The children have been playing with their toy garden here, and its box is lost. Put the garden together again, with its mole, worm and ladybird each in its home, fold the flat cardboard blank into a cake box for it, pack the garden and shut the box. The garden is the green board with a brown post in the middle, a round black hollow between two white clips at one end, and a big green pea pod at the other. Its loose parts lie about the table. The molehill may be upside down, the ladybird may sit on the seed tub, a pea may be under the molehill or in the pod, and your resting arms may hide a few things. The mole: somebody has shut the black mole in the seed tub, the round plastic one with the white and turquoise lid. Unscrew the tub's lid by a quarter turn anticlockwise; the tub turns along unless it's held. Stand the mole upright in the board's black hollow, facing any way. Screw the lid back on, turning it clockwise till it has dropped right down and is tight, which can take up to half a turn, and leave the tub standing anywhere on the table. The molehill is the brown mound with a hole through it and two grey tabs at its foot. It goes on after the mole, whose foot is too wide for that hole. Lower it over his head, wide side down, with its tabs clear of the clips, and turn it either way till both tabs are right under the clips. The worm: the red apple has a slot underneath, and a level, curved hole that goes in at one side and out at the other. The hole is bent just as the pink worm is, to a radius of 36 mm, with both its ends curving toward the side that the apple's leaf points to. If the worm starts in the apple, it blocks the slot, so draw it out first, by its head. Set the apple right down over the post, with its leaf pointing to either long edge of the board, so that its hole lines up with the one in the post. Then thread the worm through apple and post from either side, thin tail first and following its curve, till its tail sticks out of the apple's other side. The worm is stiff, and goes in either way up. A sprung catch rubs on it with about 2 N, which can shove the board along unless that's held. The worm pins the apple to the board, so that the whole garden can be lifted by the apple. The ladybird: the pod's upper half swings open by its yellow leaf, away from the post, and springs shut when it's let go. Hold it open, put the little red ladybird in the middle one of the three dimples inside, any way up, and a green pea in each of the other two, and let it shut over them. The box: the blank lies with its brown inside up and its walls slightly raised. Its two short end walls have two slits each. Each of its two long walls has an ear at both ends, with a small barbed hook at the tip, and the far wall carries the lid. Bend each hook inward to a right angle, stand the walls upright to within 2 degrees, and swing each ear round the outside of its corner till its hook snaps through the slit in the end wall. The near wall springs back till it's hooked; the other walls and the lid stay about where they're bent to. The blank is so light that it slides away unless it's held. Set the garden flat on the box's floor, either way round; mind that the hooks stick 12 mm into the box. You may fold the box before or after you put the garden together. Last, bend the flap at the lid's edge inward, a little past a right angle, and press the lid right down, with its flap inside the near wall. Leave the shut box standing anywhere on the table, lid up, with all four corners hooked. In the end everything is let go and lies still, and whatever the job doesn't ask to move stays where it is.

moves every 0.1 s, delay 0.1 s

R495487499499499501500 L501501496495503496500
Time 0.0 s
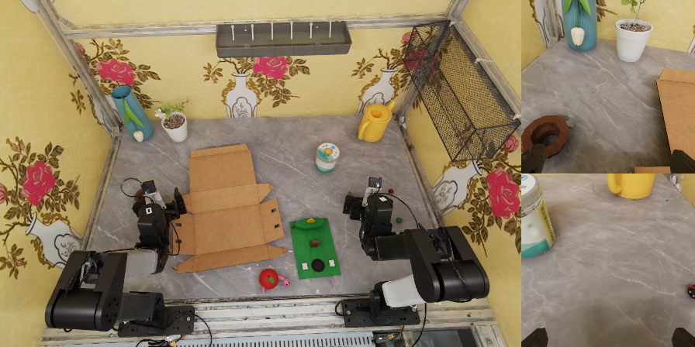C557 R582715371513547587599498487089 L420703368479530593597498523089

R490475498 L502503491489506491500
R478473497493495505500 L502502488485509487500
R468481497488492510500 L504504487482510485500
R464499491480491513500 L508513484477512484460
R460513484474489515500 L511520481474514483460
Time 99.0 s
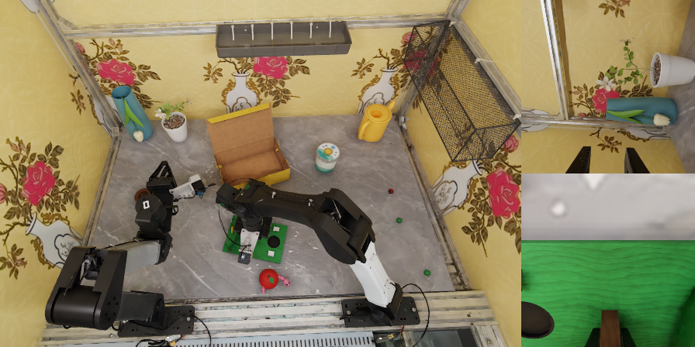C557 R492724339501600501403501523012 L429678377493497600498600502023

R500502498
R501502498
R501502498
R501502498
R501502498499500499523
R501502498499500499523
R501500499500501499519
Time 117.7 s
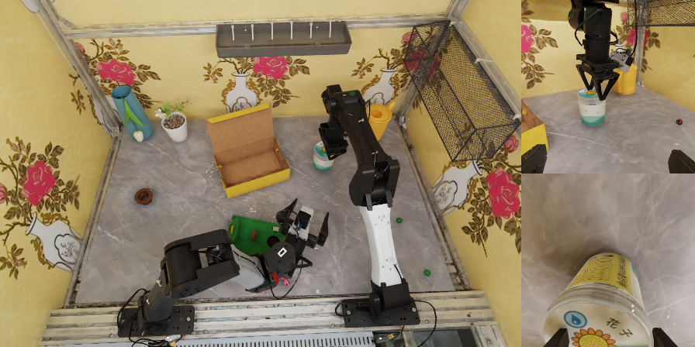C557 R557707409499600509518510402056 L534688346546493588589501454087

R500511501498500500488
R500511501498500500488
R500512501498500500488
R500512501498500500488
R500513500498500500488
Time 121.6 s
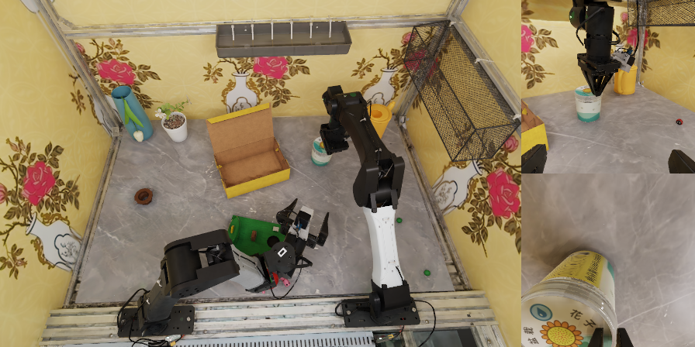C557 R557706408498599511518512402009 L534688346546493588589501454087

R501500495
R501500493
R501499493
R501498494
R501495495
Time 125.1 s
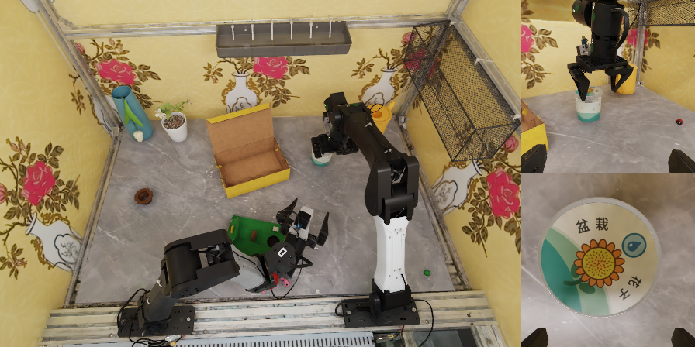C557 R557705404498598521599498515088 L534688346546493588589501454087

R498472505508496502500
R498472505508497502500
R497472505508498502500
R498475505507498502500
R498483504505499502500
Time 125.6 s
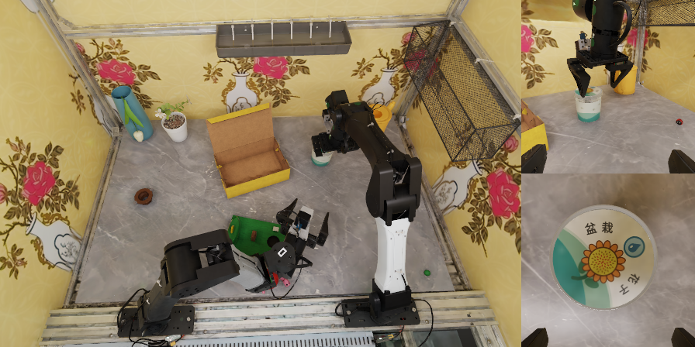C557 R557701405497597525598498518088 L534688346546493588589501454087

R499493503
R499499502
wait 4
R499509507
R498516511
R497522514
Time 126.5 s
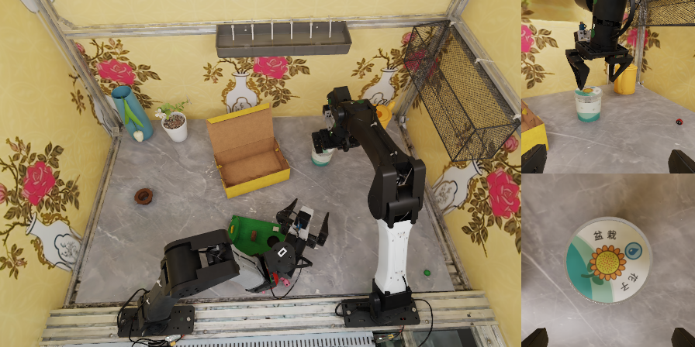C557 R556698406495596529598499519088 L534688346546493588589501454087

R497526512
R498529509497500499500
R498527507497500499500
R499524507
R499523506
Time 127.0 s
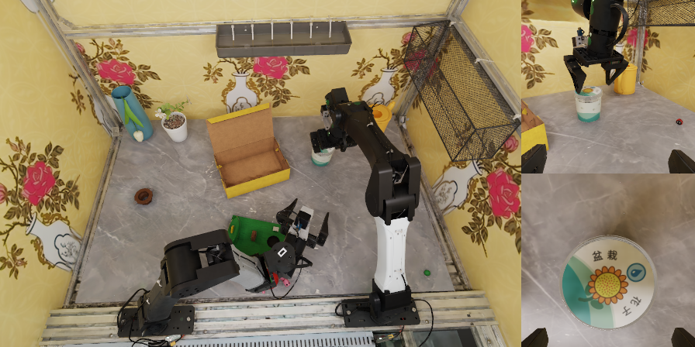C557 R556702410495595530598499519088 L534688346546493588589501454087

R500523506
R499524505497500499500
R500524505497500499500
R500521504497500499500
R500518502
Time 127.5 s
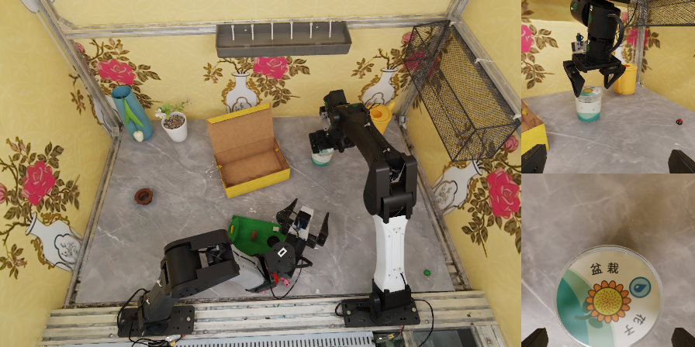C557 R555705411495595530598499519088 L534688346546493588589502454087

R500516501
R500515501
R500515500497500499500
R500515500497500499500
R500514500497500499500
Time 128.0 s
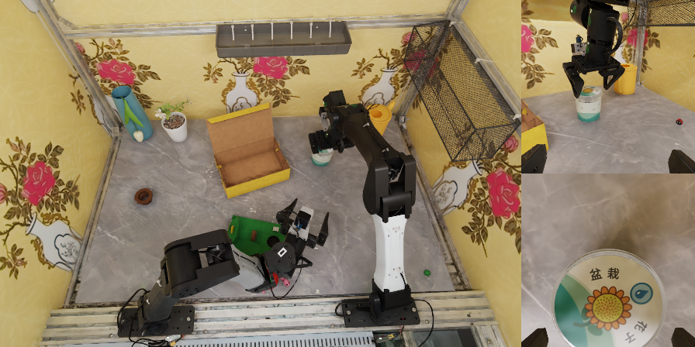C557 R555707412495595530598499519088 L534688346546493588589501454087

R501509500
R501503500
hold
R500497500
R500498500
hold
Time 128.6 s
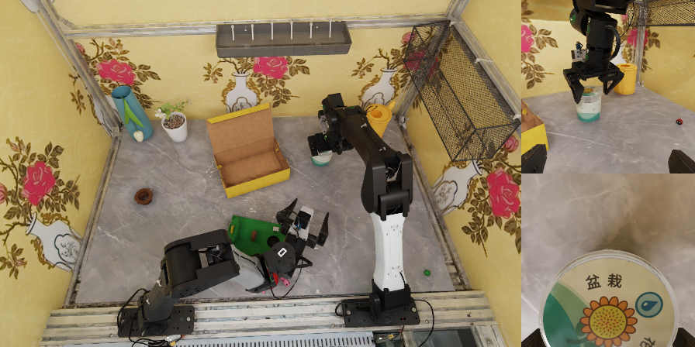C557 R555710412495596527598499519088 L534688346546493588589501454087

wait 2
R499499504
R499499507
R498500510
R499506504
R500509501496500500500
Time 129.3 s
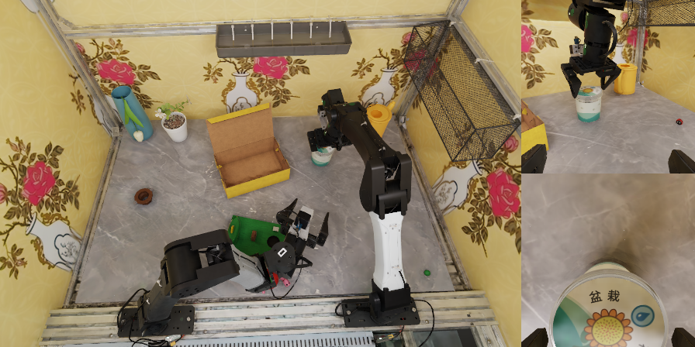C557 R554707416495595531598499519088 L534688346546493588589502454087

R500509500496500500500
R499507504
R498507504
R499507502
R500508498497500499500
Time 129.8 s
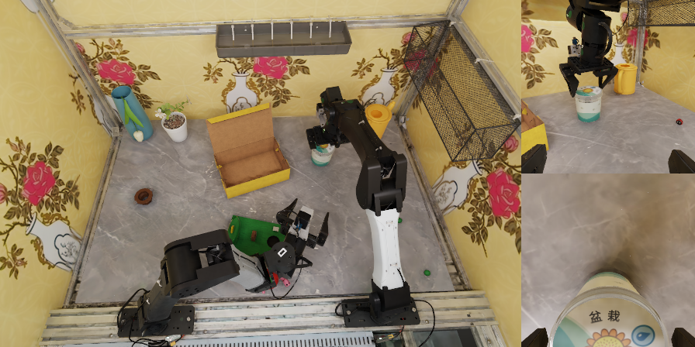C557 R554708419495595530598499519088 L534688346546493588589502454087

R501507496497500499500
R501507496497500499500
R501506496
R500506496
R500506497
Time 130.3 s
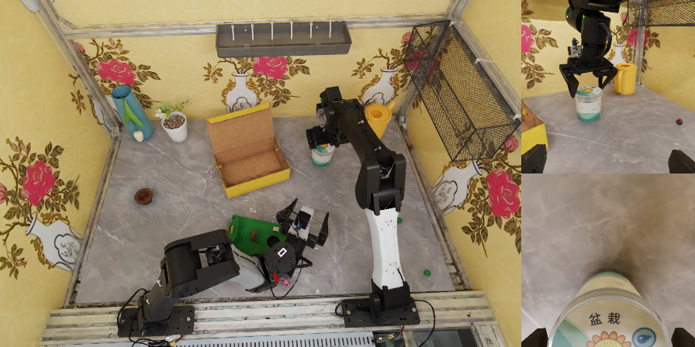C557 R554708418495596529598499519088 L534688346546493588589502454087

R500504499
R501503499
hold
hold
hold
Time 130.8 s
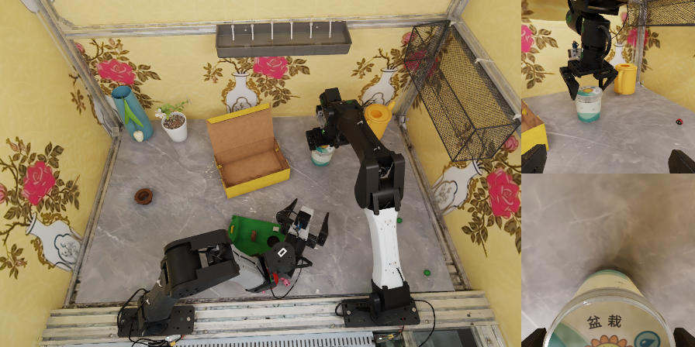C557 R554710418495596527598499519088 L534688346546493588589502454087

R500499500500500500494
R500499500500500500494
R500499500500500500488
R500499500500500500488
R500499500500500500488
R500499501500500500494
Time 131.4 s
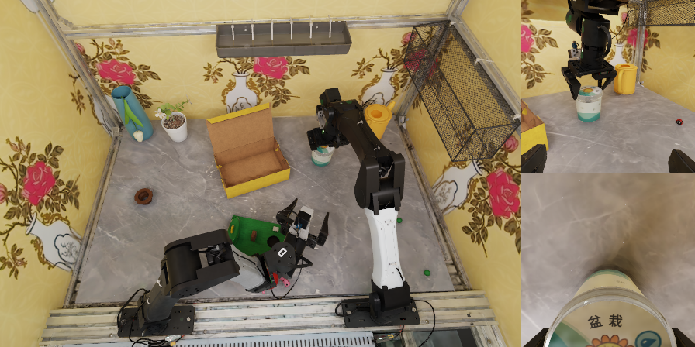C557 R554710418495596527598499519080 L534688346546493588589502454087

R500499500500500500494
R500499501501500501494
R500499501501500501504
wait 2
R500484498
R501470495
R500470495
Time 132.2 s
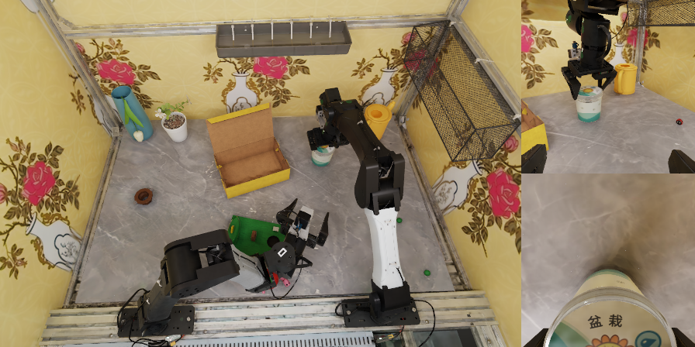C557 R554709417495596527598499519080 L534688346546493588589502454087

R502462491501506500500
R503462483500512500500
R506461475500520500500
R508458471502526500500
R507456469504529499500
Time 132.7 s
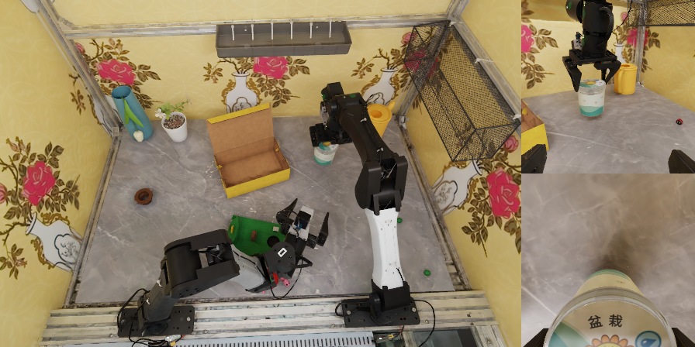C557 R556702413498597524600500509080 L534688346546493588589502454087

R506458470504531499500
R507465471504532499500
R509472470502533499500
R511477467501533499500
R512477467502534499500
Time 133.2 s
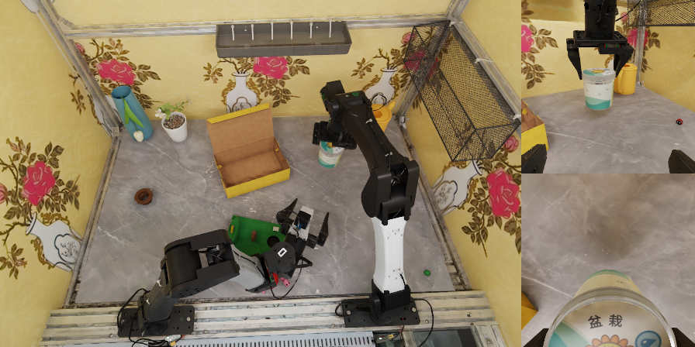C557 R557692403507597525597499476080 L534688346546493588589502454087

R512478465503534498500 L512505501502496500500
R511478465503534498500 L525509502503493499500
R510481468504531498500 L537514502505490498500
R511483471503528497500 L538516502506488499500
R511485473503525497500 L534513503506486499500
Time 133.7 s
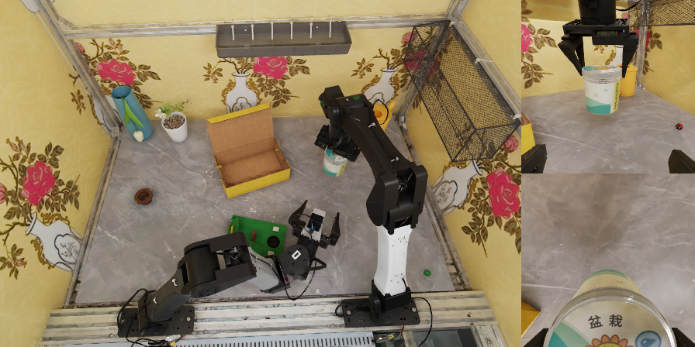C557 R560689392516597520582498443080 L544691347541490591591501459087

R511485473503526497500 L532510504506485498500
R511485470503527497500 L532510504506484498500
R510484474503523497500 L524509503505487500500
R511484471503524496500 L520512502504488502500
R512485468502527496500 L518512502504489502500
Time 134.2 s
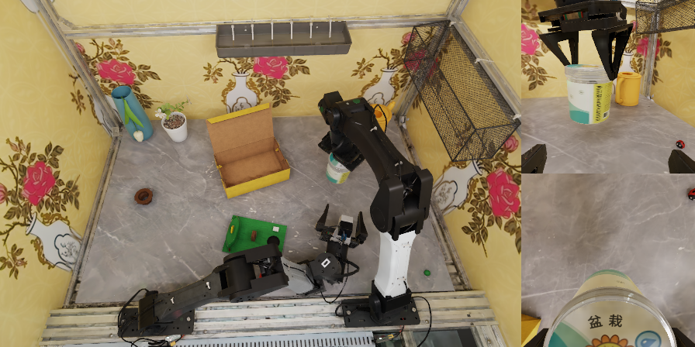C557 R562688385521597515564498423080 L559696348526482595597500474087

R513486463501530496500 L516509502503491501500
R514485461501531496500 L512510501502493503500
R514485460501532496500 L504509500501496505500
R514486462501530495500 L502505500501497503500
R512487468501524495500 L500505500501499503500
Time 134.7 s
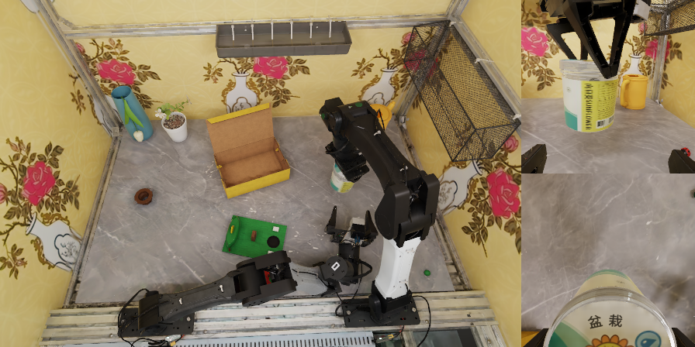C557 R564686375525597507535498406080 L565698349517479596599500483087

R511488471501520495500 L501505499
R511488474500518495500 L501506499
R511488475500516495500 L501506499
R510488476500514495500 L501506499
R510489476499512495500 L501504499
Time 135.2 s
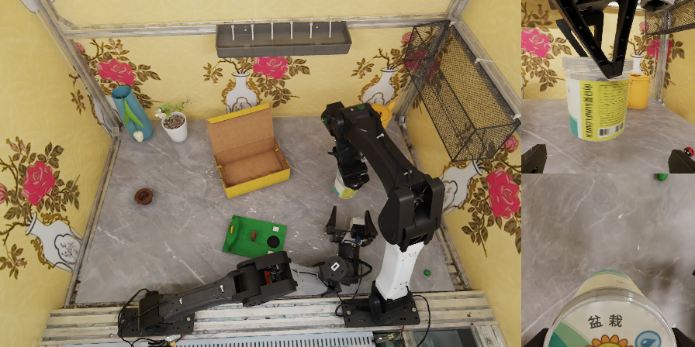C557 R565686369527596502513499401080 L565699349516479596599501484087

R510489477499512495500
R510489477499511496500 L501498499
R509490478499510496500 L501497499
R508490480499507496500 L501498500
R508490483499505496500 L501498500
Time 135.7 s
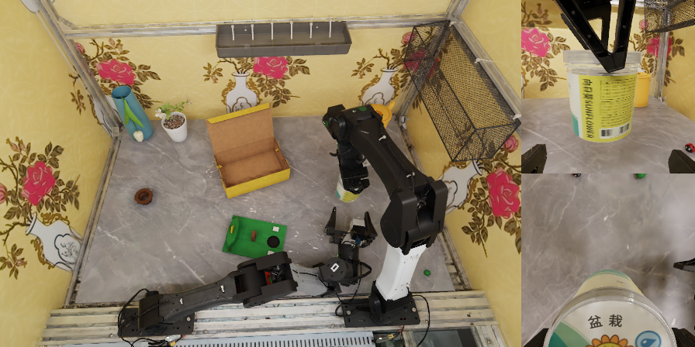C557 R566685366528596500502499400080 L565700349516479596599502484087

R507491485498503496500
R507491485498503496500
R507491486498502496500
R507491486498502496500
R506492488499501496500
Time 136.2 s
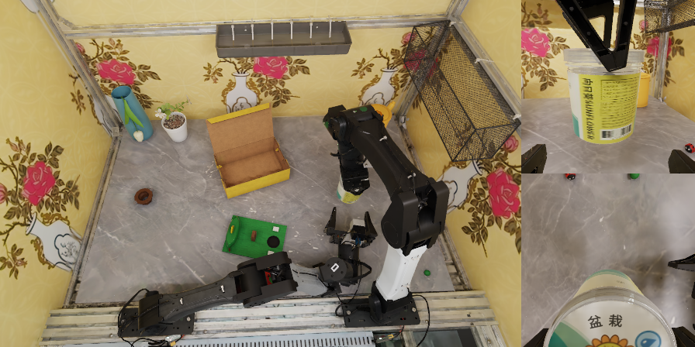C557 R567684364528596499499499400080 L565700349516479596599502484087

R506494491499501497500
R504497493498500497500
R503499496
R502500496
R502501496
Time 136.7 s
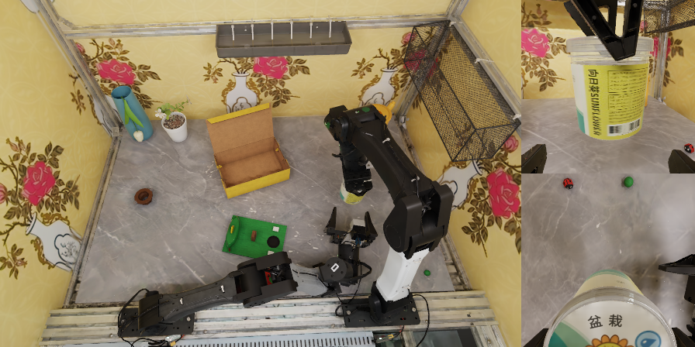C557 R568682363530595500498500400080 L565700349516478596599502484087

R501501496
R501501496
R501501496
R501501496
R501501496
R501501496
R501501496
R501501496 L502493510501499500500
R501500496 L505487519503500499500
R501500495 L507485524503500500500
R501499495 L505492528503500502500
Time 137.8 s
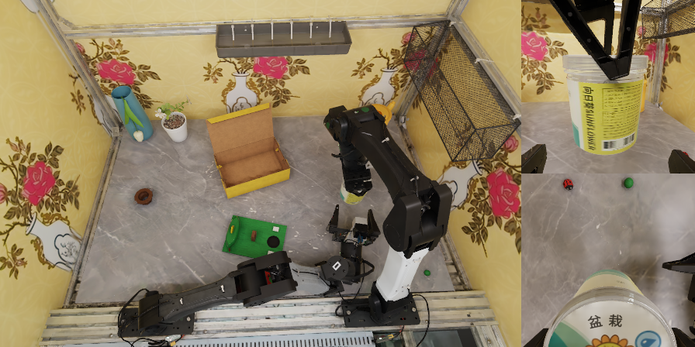C557 R568683363531595499498500400080 L566695350517476596598499483087

R501498495 L503502527502499504500
R501498495 L503508520501499504500
R501498495 L504511514500500504500
R501499495 L504512511499501505500
R501499494 L503511512499501504500
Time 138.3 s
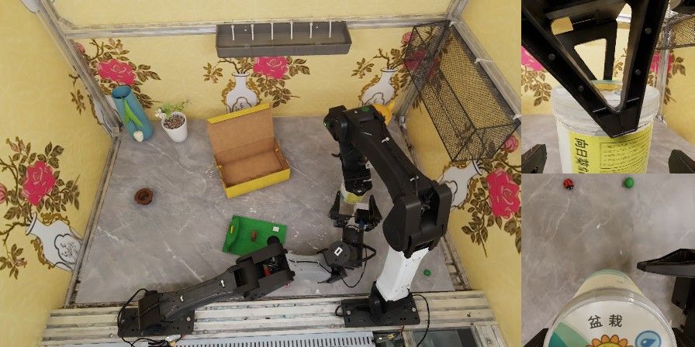C557 R568683363531595499498500400080 L567691358516473595599499484087

R501499494 L502509514
R501499494 L501506515
R502499494 L501506515
R502499494 L500508512
R502499494 L500512509
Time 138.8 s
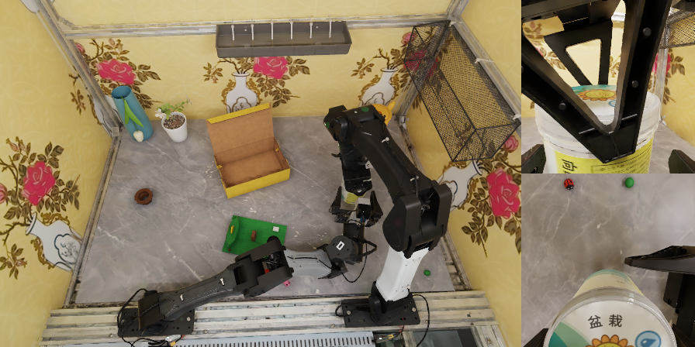C557 R568683363531595499498500400080 L568689361517473595599500483087

R502499494 L499514506
R502499494 L499513505
R502499494 L499512505
R502499494 L499512505
R502499494 L499511505
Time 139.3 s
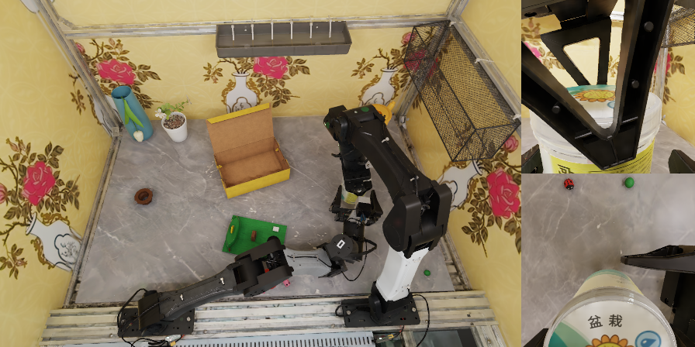C557 R568683363531595499498500400080 L569690362517474595598501482087

R502500494 L498507504
R502500494 L499501502
R501500494 L499498500
R501499494 L500497499
R501500494 L500497499
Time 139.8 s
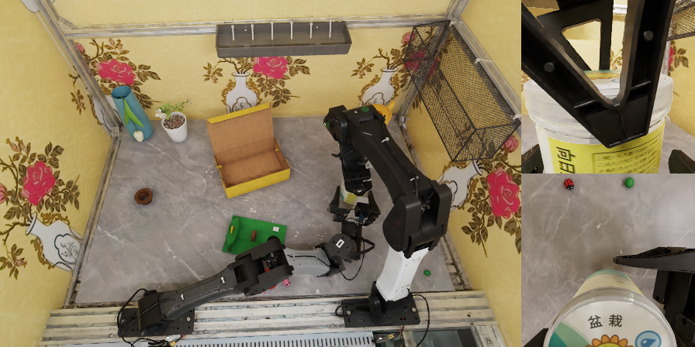C557 R568683363531595499498500400080 L568693363517475595599503483087

R502500494 L500497499
R501500494 L500498499
R501500494 L500498499
R501500494 L500498499
R502500494 L500498499
R502500494 L500498499
R501500494 L500498499500500499460
R501500495 L500498499500500499460
R500500495 L501498499500500500460
R500500495 L501498499500500500460
R500500495 L501498499500500500460
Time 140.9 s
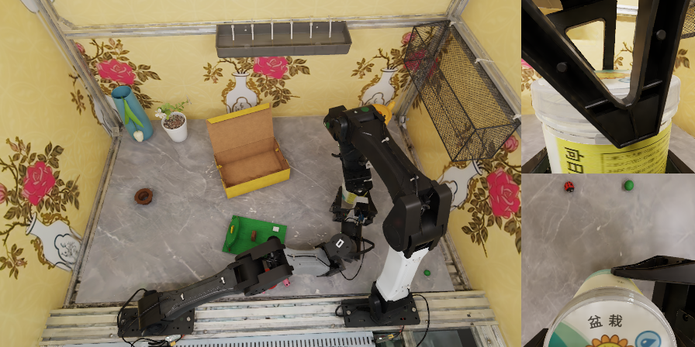C557 R568682363532595499498500400080 L568693364517475595599502484072

R500500495 L501498499
R500500495
R500500495
R500500495
R500500495
R500500495
R500500495
R500500495
R500500495
R501500495
R501500495
R501500495
R501500495
R501500495498501500514
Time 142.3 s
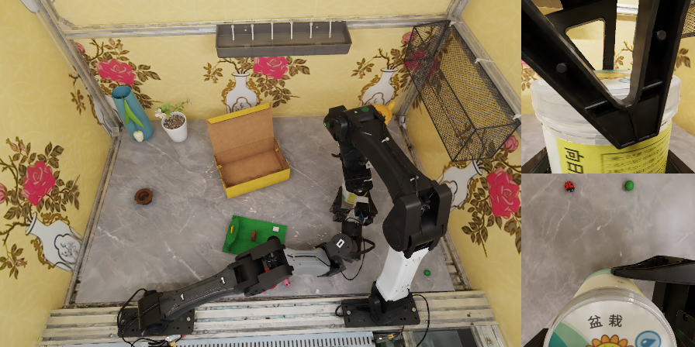C557 R568682363532595499499500400080 L568693364516476596599502484072

R501500495498501500507
R501499495498500500505
R504499496 L499502500
R505498497499500497500 L499503500
R505498497499500497500 L498503500
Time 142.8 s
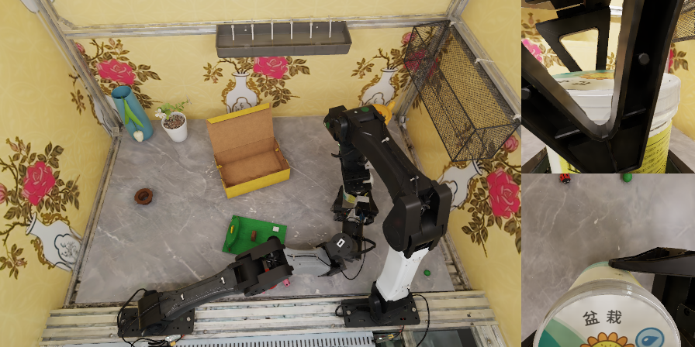C557 R567683362528596498498499400087 L568692363517475595599502483072

R504497498500504503500 L499503500
R503496499501507509500 L499503500
R500495499502510514500 L499503500
R497494501503512518500 L499503500
R493495503504512521500 L498503500
R491495504504512522500 L498503501
R491496506505509517500 L497503502
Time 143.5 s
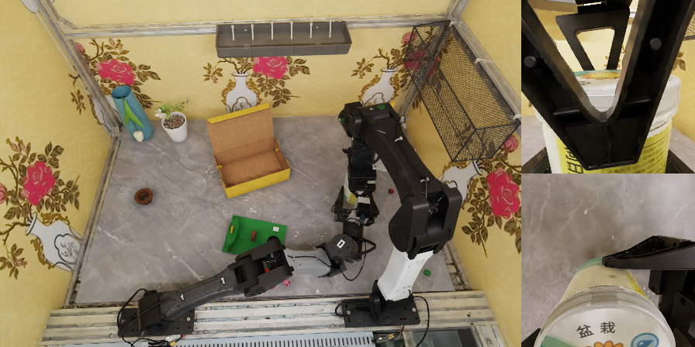C557 R568682361512599495486497401087 L569692363518474595598502482072

R491497507505505511500 L497502503
R492498508505503506500 L496502503
R494498508504502505500 L497502504
R495498508504502504500 L497502503
R495498508504501504500 L498502503
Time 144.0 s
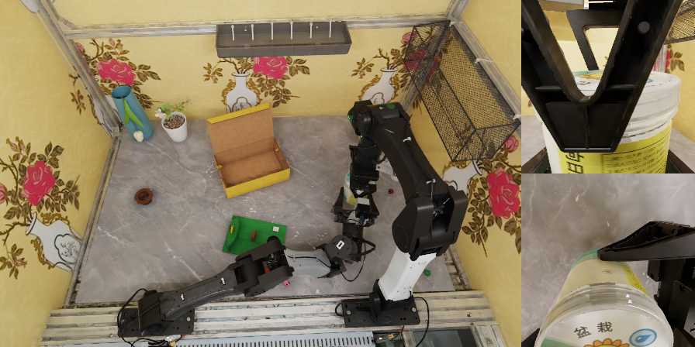C557 R567682361503600495481495402087 L569692362518474595598501482072

R496498508504501503500 L498502503
R497498507504501502500 L499502503
R498498507504500501500 L500502503
R499498507504500501500 L500501503
R499498507504500501500 L500501503
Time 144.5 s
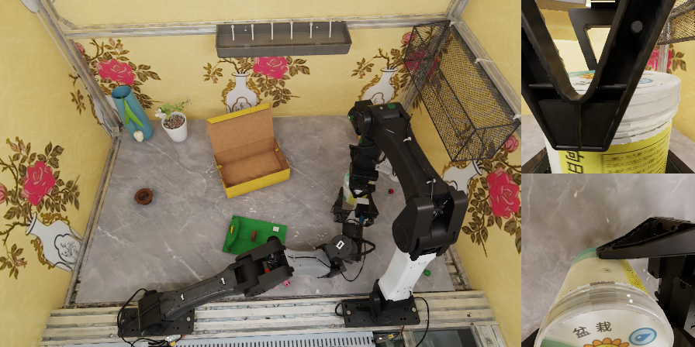C557 R567682361501600495480495402087 L568692362517474595598501483072

R499498507504500500500 L500501502
R499498507504500500500 L500501502
R499499506504500500500 L500501502
R500499506503500500500
R500500505
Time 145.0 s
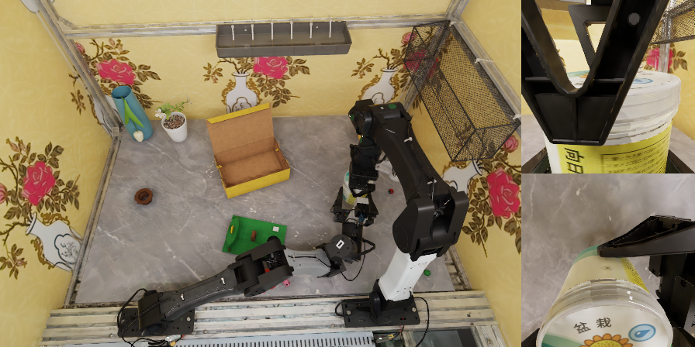C557 R566681362500600497480497402087 L568693363517475595599502483072

R500501503
R500501502
R500501502 L501499498
R500501502 L501499498
R500501502 L501499498
R500501502 L501499498
R500501502 L501499498
L501498498
L501499498
L501499499
L501499499
R503500502 L501499499
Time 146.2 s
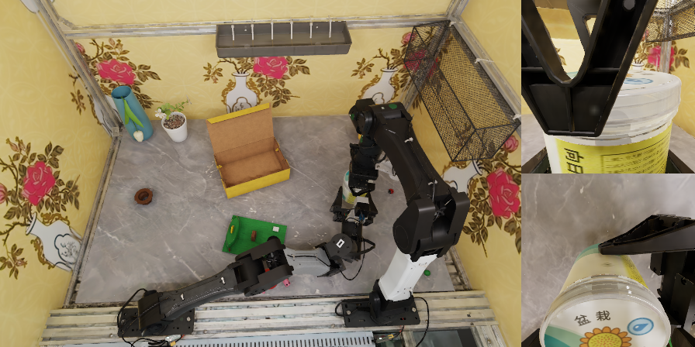C557 R566681362500600498480498402087 L568693363517475596599503484072

R505499502 L500498499
R504500502 L500497498
R504501501 L500496498
R502503501 L500496498
R502504502 L500496498
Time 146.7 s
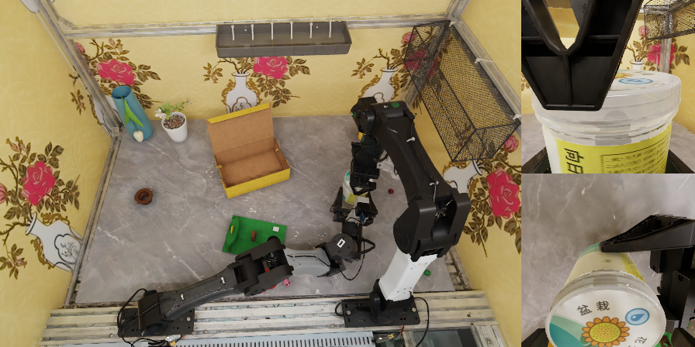C557 R567680363500600499479499402087 L568694364517476596599504484072

R502503502500499500494 L500496498
R502504502500499500494 L500497498
R501504501499499500488 L500497499
R501503500499499499488 L500497499
R501503500499499499488 L500497499
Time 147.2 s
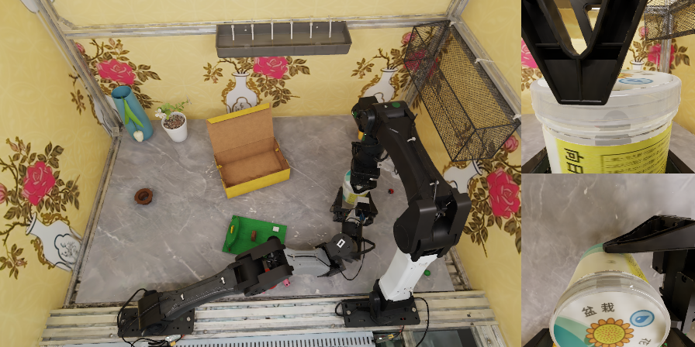C557 R567680363499600499479499402080 L568694363517476596599504484072

R501503500499499499494 L500497499
R501503500499499499494 L500497499
R501503500499499499494 L500497499
R501503500499499499504 L500497499
R501503499 L500497499
R501502499 L500497499
R501502499 L500496499
R501502499 L500496499
R501502499 L500496499
R501502499 L500496499
L500496499
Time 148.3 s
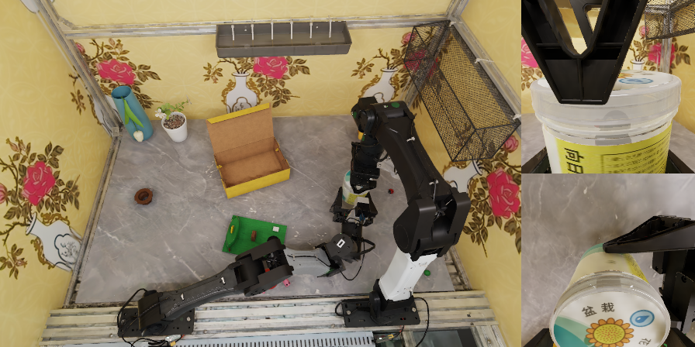C557 R567680363499600499480499402080 L568694364516476596599504484072

L500496499
L500495500
L500495500
L500495500
R501500499499500500514 L500495499
R501500500500500500507 L500495499
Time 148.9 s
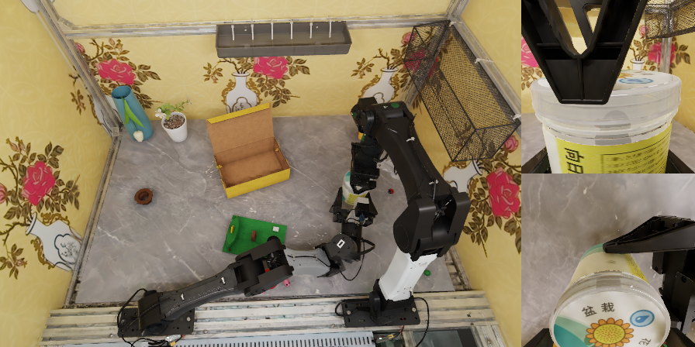C557 R567681363499600499480499402081 L568694363517476596599504484072

L500495500
L499496503
L498497503
L499497503
R501501502 L499497503
R502502502 L499497503
R502502502 L499497503
R502502502 L499497503
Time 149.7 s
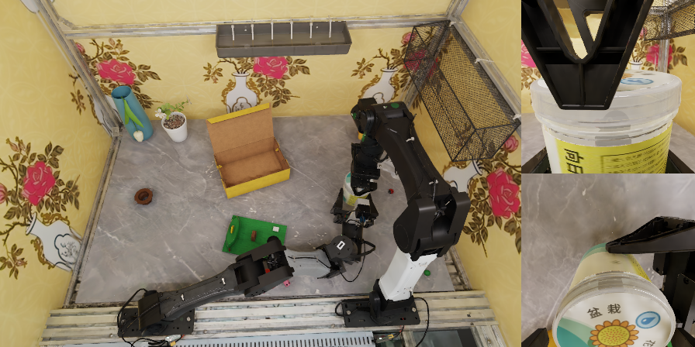C557 R567681363500600498482498402087 L569694362517476595599503483072

R502501502 L499496503
R502501502 L499496503
R502501502 L499496502
R502500502 L499496502
R502500501 L499496501
L499496501
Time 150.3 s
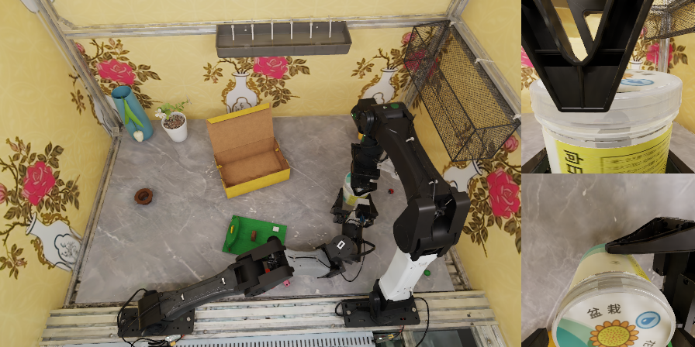C557 R567681363500600498481498402087 L569695363517476595598504483072

L499496501
L499496501
L499496500
L499496500
L499496500
L499497500
L499497500
L499497500
L499497500
L499497500
L499497500
L499497500
R503502500 L499497500
R504505499 L499497500
R504505499 L499497500
R504503500 L499497500
R504501502 L499496500
R504499504 L499497500
